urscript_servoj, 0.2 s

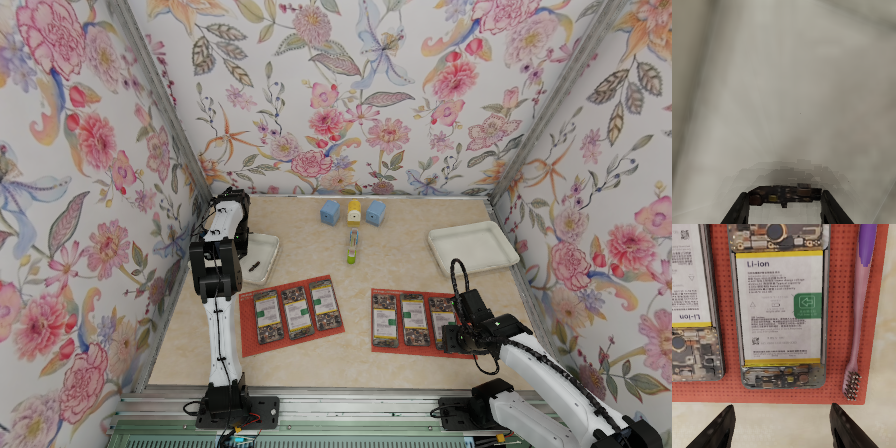R joints 19 54 31 -54 5 20, 163 -265 59, 24 -1 -97, -4 -100 0, 57. L joints 6 143 125 -75 -15 -93, 464 401 31, -6 25 -97, 99 15 -2, 46. Camera -113 67 913, 63 -1 -78, 0 -100 1
servoj([0.3239, 0.9384, 0.5355, -0.9417, 0.0885, 0.3570]) # right
rq_move(98) # right
servoj([0.1122, 2.4961, 2.1885, -1.3071, -0.2620, -1.6145]) # left
rq_move(127) # left

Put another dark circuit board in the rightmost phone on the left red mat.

rq_move(99) # right
servoj([0.0816, 2.3651, 2.2166, -1.4074, -0.2530, -1.4038]) # left
rq_move(144) # left
